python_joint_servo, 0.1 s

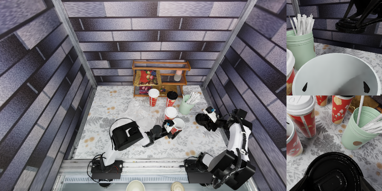R joints -38 64 54 -64 -47 -77, 242 -340 202, 61 45 -65, 67 -73 12, 71. L joints -64 119 47 69 2 0, 225 -169 133, 40 -91 -4, -91 -41 0, 79. Camera -125 69 899, 64 0 -77, 0 -100 0
right.servo_j([-0.665, 1.114, 0.948, -1.112, -0.825, -1.352])
right.gripper.move(0.071)
left.servo_j([-1.111, 2.069, 0.829, 1.209, 0.036, -0.003])
left.gripper.move(0.079)

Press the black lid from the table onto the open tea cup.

right.servo_j([-0.542, 1.179, 1.152, -1.498, -0.861, -1.530])
right.gripper.move(0.069)
left.gripper.move(0.076)
